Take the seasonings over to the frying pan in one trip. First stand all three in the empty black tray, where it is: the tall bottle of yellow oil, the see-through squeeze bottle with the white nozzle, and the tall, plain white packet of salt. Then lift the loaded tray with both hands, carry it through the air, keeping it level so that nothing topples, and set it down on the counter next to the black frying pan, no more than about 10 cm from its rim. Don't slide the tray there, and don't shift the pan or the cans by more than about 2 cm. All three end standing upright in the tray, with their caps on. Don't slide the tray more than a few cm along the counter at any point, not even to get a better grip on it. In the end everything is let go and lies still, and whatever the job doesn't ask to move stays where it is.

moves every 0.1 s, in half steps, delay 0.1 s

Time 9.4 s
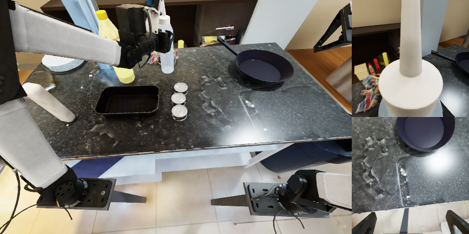C556 R592539323500588547600501498094 L490557388544517588589500455057

L500488498
hold
L500504502
hold
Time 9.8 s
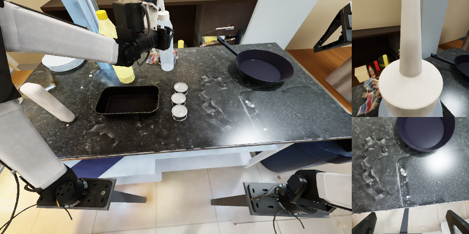C556 R592539323500588547600501498094 L490555388544516588589500455057

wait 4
L486502482498496500490
L472502465498490500490
L454502441498482500490
L446498426500476500490
L447494428502474498490
L445494430502470496490
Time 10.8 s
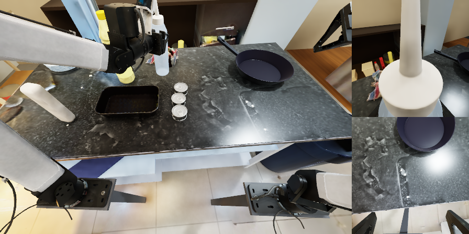C556 R592539323500588547600501498094 L483555377536518591593502463057

L441498431502466496490
L435502429500464496490
L451504452500472496490
L447510452500470498490
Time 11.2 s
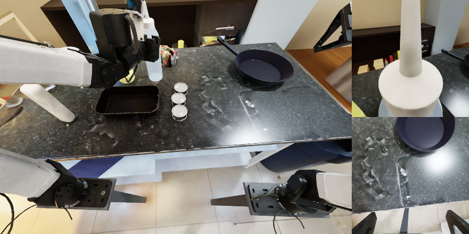C556 R592539323500588547600501498094 L477553367525516595597502474057

L444522446498468498490
L437534429496466500490
L438548439498466498490
L438564455498466498490
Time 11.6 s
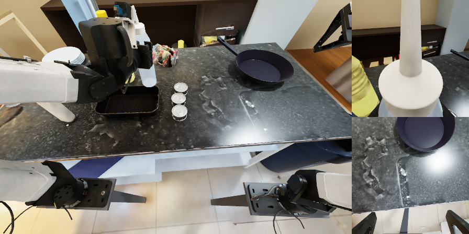C556 R592539323500588547600501498094 L470554357511515598599502488057

L447574470498470500490
L462572482498476500490
L475560493500482498490
L484550498500488498490
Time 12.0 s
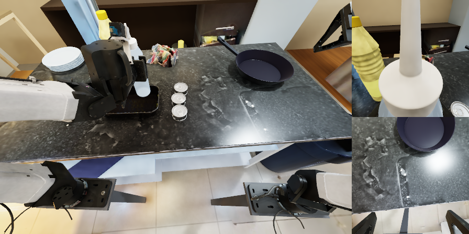C556 R592539323500588547600501498094 L464562354500516599600503500057

L488550497500492498490
L492544495
L494544495
L494538495
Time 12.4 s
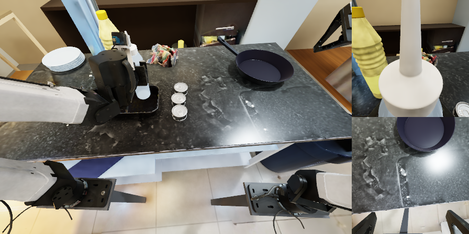C556 R592539323500588547600501498094 L463567354497515599600503502057

L494536495
L494538495
L495544493
L493550493
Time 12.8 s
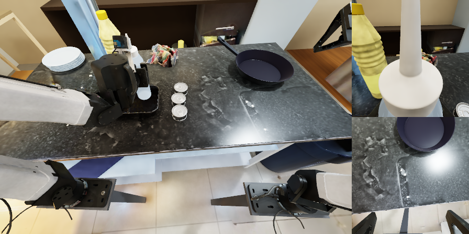C556 R592539323500588547600501498094 L464568354497513599600502502057

L493544493
L495536493
L495528493
L493528493
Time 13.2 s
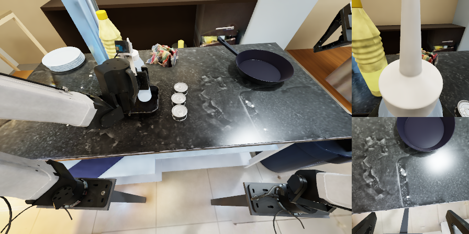C556 R592539323500588547600501498094 L464570354497513599600502503057

L493530493
L493530493494498501490
L495528493494498501490
L496516496
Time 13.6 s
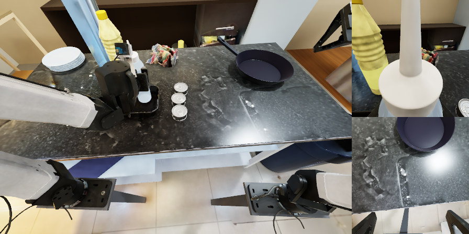C556 R592539323500588547600501498094 L463573353497515599600502503057

L498508498
hold
hold
hold
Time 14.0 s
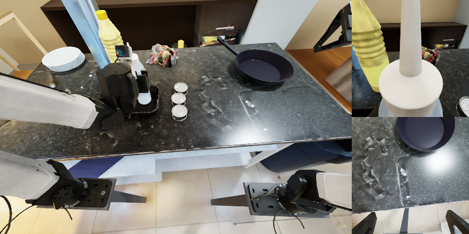C556 R592539323500588547600501498094 L463573353496516599600502503057

L500502500500500502539
L500502500500500502539
L500502500500500502532
hold
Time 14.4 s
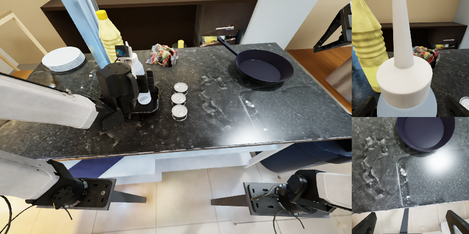C556 R592539323500588547600501498094 L463573353496515599600501504094

hold
hold
hold
L500494480
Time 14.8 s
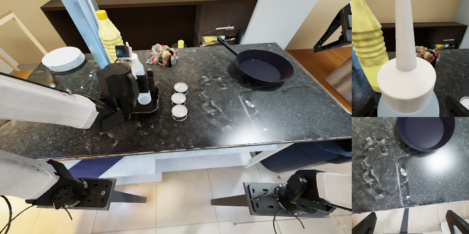C556 R592539323500588547600501498094 L463574353496516599600502504094

L500488460
L495476435
L486458424502500498500
L480460427
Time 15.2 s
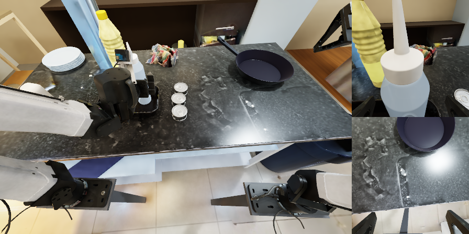C556 R592539323500588547600501498094 L464571345499515599600502501094

L455464449502498500500
L433474469500500502500
L422476479500502504500
L423478502502506504500
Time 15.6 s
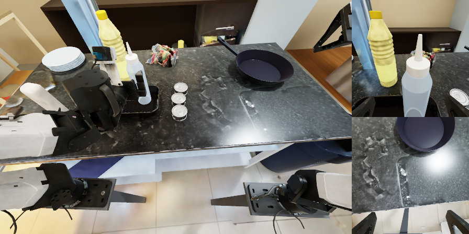C556 R592539323500588547600501498094 L454563338497510599600499504094

L433486521499512506500
L440498536497518508500
L471504525497520508500
L490502537499524506500
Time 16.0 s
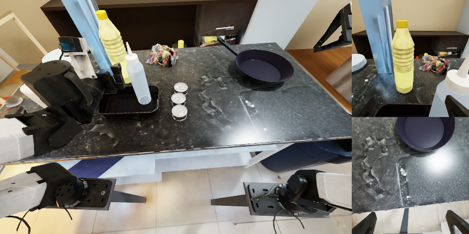C556 R592539323500588547600501498094 L441560342494509599600499507094

L500500552504524502500
L486494575508520501500
L496470558512518497500
L504440559521518496500
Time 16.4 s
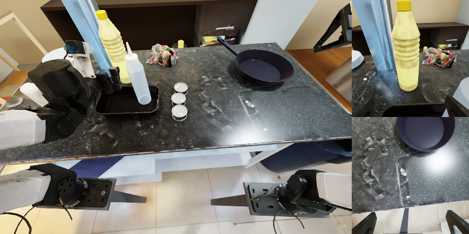C556 R592539323500588547600501498094 L435569351499517599600502501094

L506428557525516497500
L497442564518512498500
L494456554514510498500
L497458542514510498500
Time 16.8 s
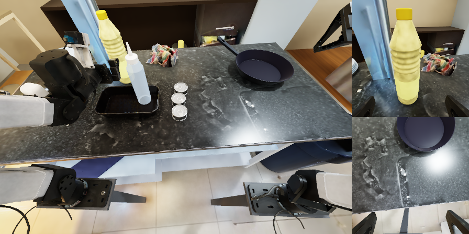C556 R592539323500588547600501498094 L435565358503512599600501497094

L498458534514508500500
L497460530512508499500
L497458528510506499500
L495460526510506499500
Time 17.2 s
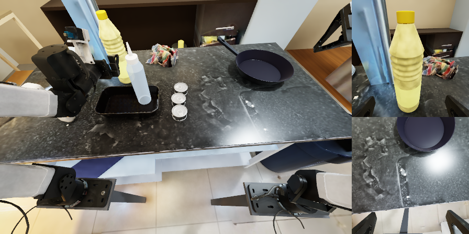C556 R592539323500588547600501498094 L433564363505510599600500495094

L495464524510504499500
L495470524508504501500
L493470523506504501500
L496466518508504501500
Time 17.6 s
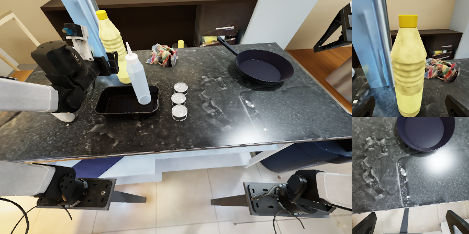C556 R592539323500588547600501498094 L433563366505509599600500495094

L498470514508504499500
L501478508506504501500
L501478508506504501500
L501474508506504501500
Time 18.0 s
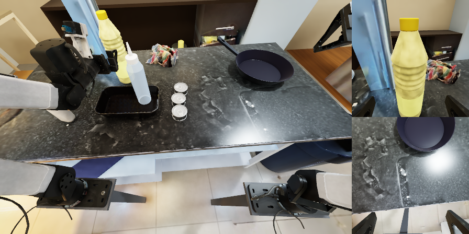C556 R592539323500588547600501498094 L432562367506508599600500494094

L501474508506504499500
L499478506506502499500
L500486502
L500492500
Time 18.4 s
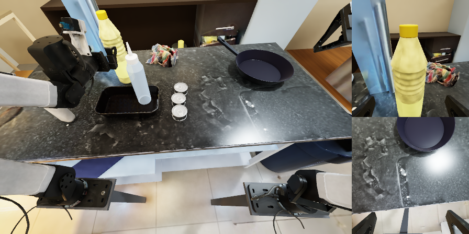C556 R592539323500588547600501498094 L432560368507506600600500493094

L500494500
L500494500
L500494500
L498494500
L498496500
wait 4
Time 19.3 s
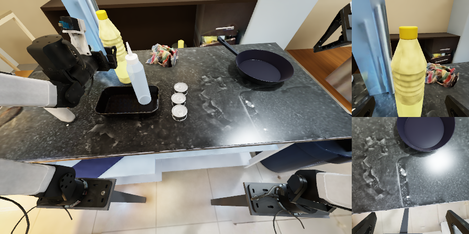C556 R592539323500588547600501498094 L432559368507506600600500493094

hold
L500510520
L501520542
L503530569
L502536577
L502526557
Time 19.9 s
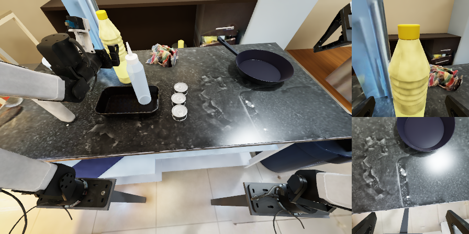C556 R592539323500588547600501498094 L433563377507506600600500493094

L503514547
L504508541
L505510545
L504516535
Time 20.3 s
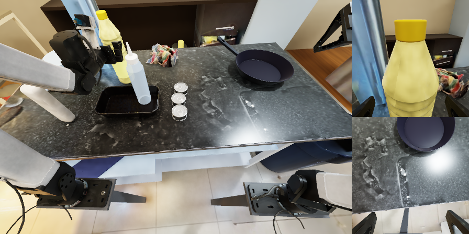C556 R592539323500588547600501498094 L433562383506504600600500494094

L503522526
L504522523494502501500
L504524523492502501500
L504526523492502501500
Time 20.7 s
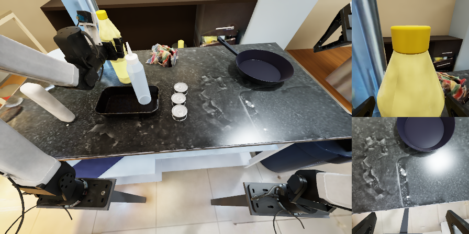C556 R592539323500588547600501498094 L433561388507502600600500493094

L504532523490500501500
L504538523490500501500
L502538520488500501500
L503538512488500501500
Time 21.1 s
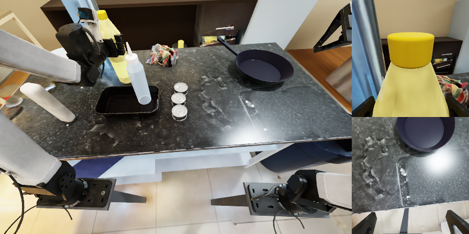C556 R592539323500588547600501498094 L433560391507501600600500493094

L501534508490500501500
L502534504490500501500
L502534504490500501500
L502534504490500501500
L502534504490500501500
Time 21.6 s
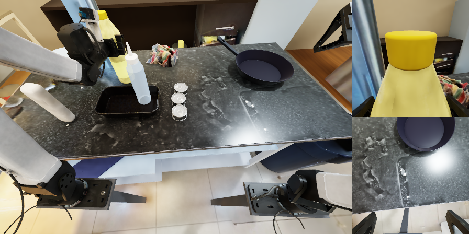C556 R592539323500588547600501498094 L433561392507502600600500493094

L502530504490500501500
L502522502494500501500
L502508500
hold
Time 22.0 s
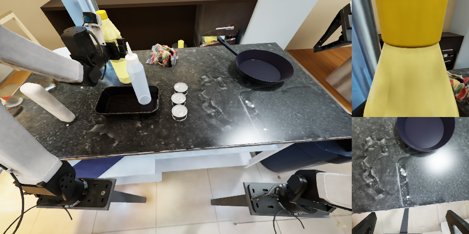C556 R592539323500588547600501498094 L433565392507506600600500493094

hold
hold
L502498500500500500460
L500498500500500500460
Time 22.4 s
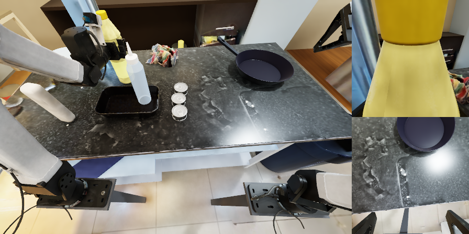C556 R592539323500588547600501498094 L434565392507506600600500493081

L500498500500500500460
L500498500500500500460
L502498500500500500460
L500476500
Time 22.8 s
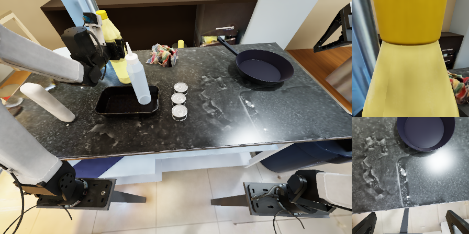C556 R592539323500588547600501498094 L434565392507506600600500493080

L500456500
L498424498
L499394494
L499376492508500499490
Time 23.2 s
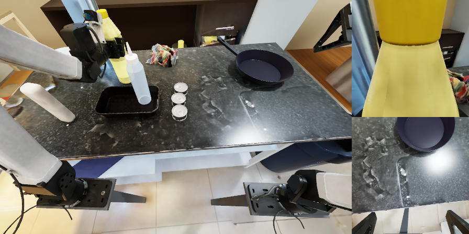C556 R592539323500588547600501498094 L434565393507512599600500493080

L501356492516500498490
L501356494526500499490
L500358496532500497490
L498356498539500496490
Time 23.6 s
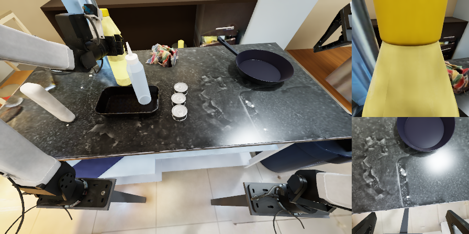C556 R592539323500588547600501498094 L434565392507525597600500493080

L498356498541500496490
L500356498543500497490
L500356498543500497490
L500358498543500497490
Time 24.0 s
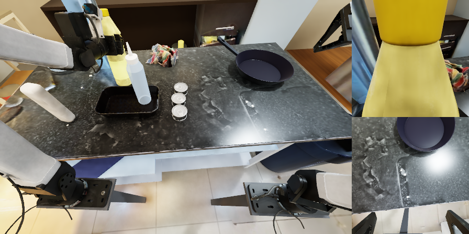C556 R592539323500588547600501498094 L433564392507525596600500493080

L500362500543500497490
L502384502538500498490
L502418504530500499490
L500456504520500498490
